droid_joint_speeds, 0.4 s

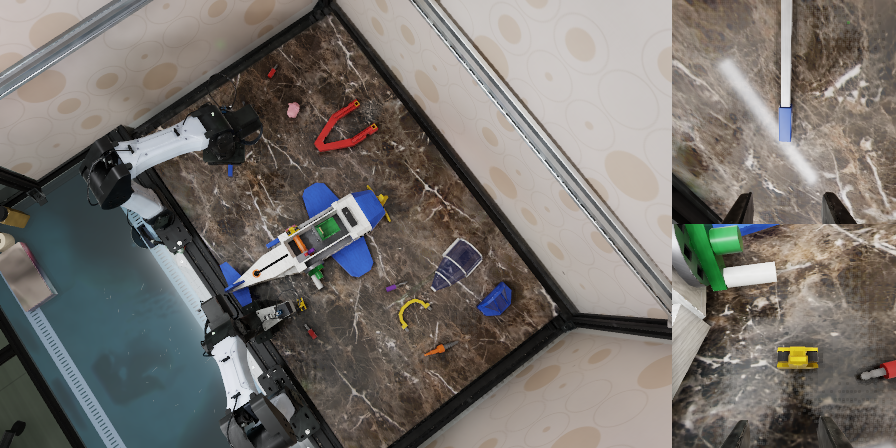R joints 88 88 42 -47 43 99, 123 -98 67, 66 -8 -75, -19 -98 -6, 38. L joints -2 90 65 -71 -3 -57, 242 310 107, -12 5 -99, 81 -57 -13, 38. Camera 262 -157 1346, 9 12 -99, 81 -59 0

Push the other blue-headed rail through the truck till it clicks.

[0.00, 0.01, 0.01, -0.01, 0.00, 0.01, 0.58, 0.00, 0.00, 0.00, 0.00, 0.00, 0.00, 0.61]
